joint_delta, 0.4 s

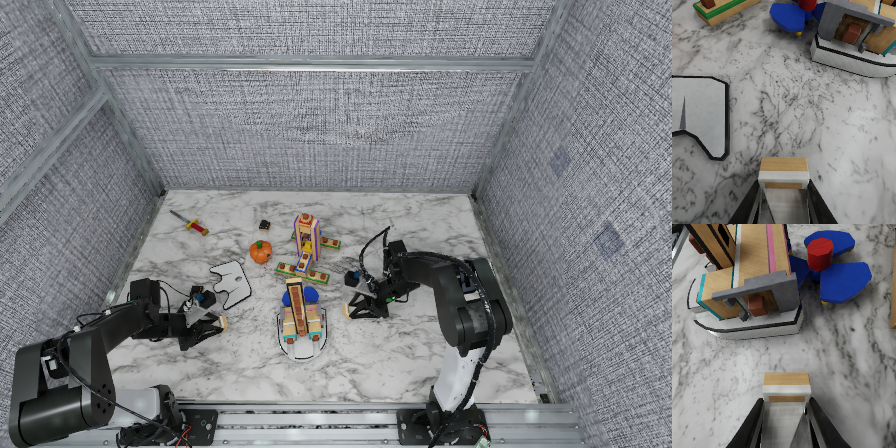R joints 13 106 56 -38 -50 -73, 268 -112 34, -15 75 -64, 98 2 -19, 30. L joints 17 77 28 -33 47 74, 223 243 39, 30 -66 -68, -89 -46 6, 30. Camera -128 -60 869, 64 -1 -77, 0 -100 1

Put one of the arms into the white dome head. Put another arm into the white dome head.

R479503383717265473470 L407586438750729454470
